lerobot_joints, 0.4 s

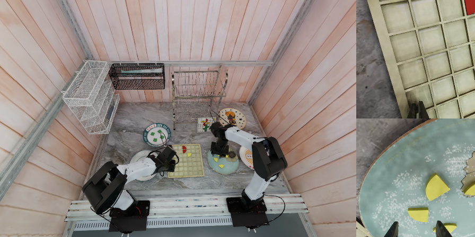R joints 20 102 67 -60 -4 38, 264 -194 38, -12 2 -99, -31 -95 2, 38. L joints -44 83 36 -18 -2 -32, 219 97 17, 31 -27 -91, -24 -95 20, 2. Camera -107 68 892, 62 -3 -78, -3 -100 1
{"right_j1.pos": 20.5, "right_j2.pos": 102.1, "right_j3.pos": 66.6, "right_j4.pos": -59.9, "right_j5.pos": -3.5, "right_j6.pos": 38.4, "right_grip.pos": 42, "left_j1.pos": -43.9, "left_j2.pos": 83.3, "left_j3.pos": 36.2, "left_j4.pos": -17.9, "left_j5.pos": -1.5, "left_j6.pos": -32.2, "left_grip.pos": 3}

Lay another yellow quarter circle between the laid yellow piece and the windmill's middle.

{"right_j1.pos": 20.3, "right_j2.pos": 102.6, "right_j3.pos": 65.4, "right_j4.pos": -58.8, "right_j5.pos": -4.6, "right_j6.pos": 37.0, "right_grip.pos": 42, "left_j1.pos": -43.9, "left_j2.pos": 84.6, "left_j3.pos": 34.9, "left_j4.pos": -21.1, "left_j5.pos": -1.4, "left_j6.pos": -32.2, "left_grip.pos": 2}
